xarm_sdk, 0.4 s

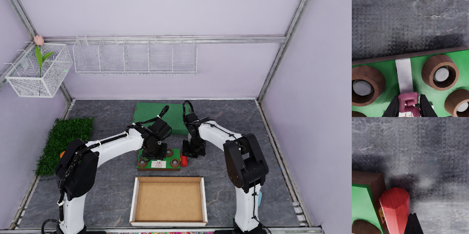R 333 -121 28, -2 21 -98, -6 -98 -21, 0. L 331 16 47, 20 -16 -97, -13 -98 14, 25. Camera -128 -54 864, 65 -1 -76, -1 -100 0
right.set_servo_cartesian([333.2, -121.1, 28.4, -167.9, 1.7, -2.9])
right.set_gripper_position(0)
left.set_servo_cartesian([330.8, 15.7, 47.2, 172.0, -12.6, -5.7])
left.set_gripper_position(229)

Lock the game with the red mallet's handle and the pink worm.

right.set_servo_cartesian([332.4, -116.5, 28.3, -165.8, 1.4, -2.0])
left.set_servo_cartesian([332.8, 15.7, 34.1, 172.2, -12.6, -6.4])
left.set_gripper_position(172)
